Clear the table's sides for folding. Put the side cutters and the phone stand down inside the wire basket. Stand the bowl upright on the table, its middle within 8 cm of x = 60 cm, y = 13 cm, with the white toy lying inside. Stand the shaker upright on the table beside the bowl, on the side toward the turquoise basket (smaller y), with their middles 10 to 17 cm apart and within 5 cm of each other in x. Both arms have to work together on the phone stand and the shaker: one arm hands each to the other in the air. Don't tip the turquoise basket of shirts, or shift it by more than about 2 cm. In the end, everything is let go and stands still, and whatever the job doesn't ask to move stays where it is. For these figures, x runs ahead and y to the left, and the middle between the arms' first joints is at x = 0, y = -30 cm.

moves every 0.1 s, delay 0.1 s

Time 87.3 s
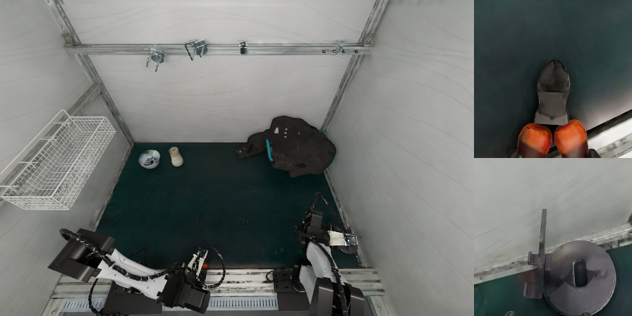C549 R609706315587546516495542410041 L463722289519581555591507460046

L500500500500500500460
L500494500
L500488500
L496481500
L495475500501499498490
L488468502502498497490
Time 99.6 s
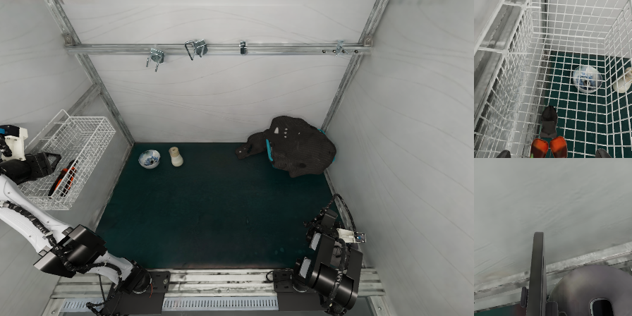C549 R620710318587548513492541409011 L354619347486550586599501515058

R495484505500498499490 L524473500513508500500
R491486505497496500490 L530482500510510498500
R490486506497494500490 L529489500508511497500
R488485507496492500490 L535495499506512497500
R486487507494490501490 L540500499504514497500
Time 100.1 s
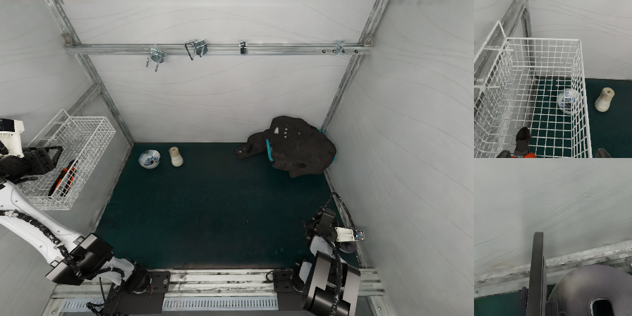C549 R616706318586549517497538408011 L366608346494535593600502506058

R482488508493487502490 L545504499503516496500
R486489508494490502490 L533505500502513496500
R485491507493489502490 L533511499502514496500
R483491507492488502490 L535516499501515496500
R480489508492485502490 L541520498501517496500
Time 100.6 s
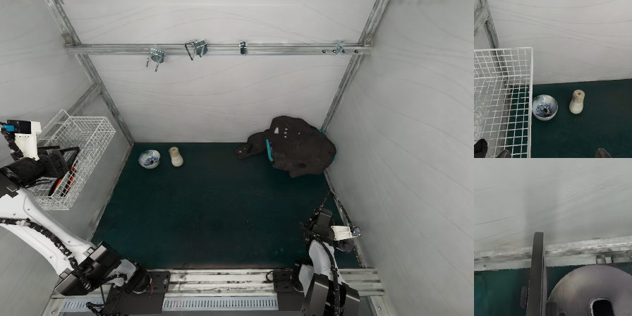C549 R611705319582552524507531405011 L380608345508532594600500492058

R485488508495488502490 L532513498502513497500
R485489507494488502490 L531516497502514497500
R483490506493487502490 L532519498503515497500
R479489508492485502490 L536525499503517497500
R483488507494488501490 L527519500503514498500
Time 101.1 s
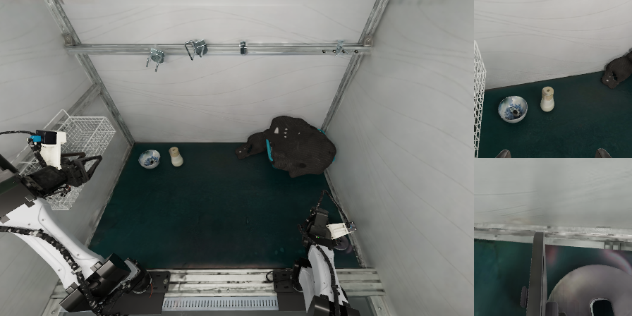C549 R605704321576557532522524405011 L395614343525530592597497475058

R483488506495488501490 L526517499504513499500
R483488505494487501490 L527520500504514499500
R480488506494485501490 L531529499504516498500
R484487506495488501490 L523521500504513499500
R483487506496488501490 L522521500504513499500
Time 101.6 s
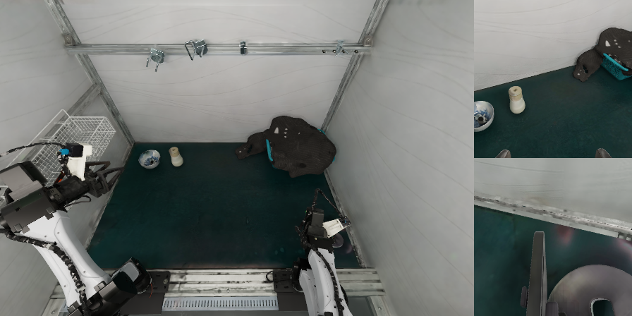C549 R598702323568562540538517409011 L409624341542527586590496457058

R482488505495487501490 L525522500505514499500
R479486506495485501490 L529532500504516498500
R483486506496488501490 L521524501503512498500
R483486505496488501490 L521522500504512498500
R482487505496487500490 L523523500504513497500
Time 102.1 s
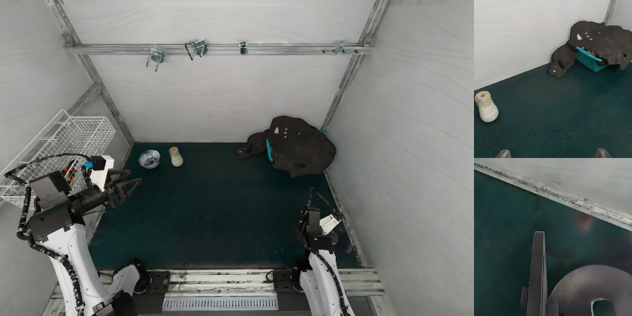C549 R593701325561566544551511414011 L419632339555524580582498444058

R479487505495485501490 L529532499503515496500
R483487505497488500490 L522524500503512497500
R483486504497488501490 L521522501503511498500
R482487504497486501490 L523523501504512498500
R479485505496484501490 L529531499503514497500
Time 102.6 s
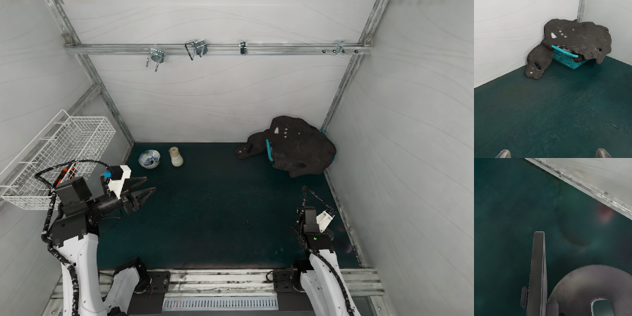C549 R586700326552570549565505424011 L431643338570520568570499429058

R483486505498487501490 L521525501502510497500
R482486505497487500490 L521522502503509498500
R481487504497486500490 L523522502504510499500
R477486505496484501490 L529529500503512499500
R482487504497488501490 L520524503502508499500
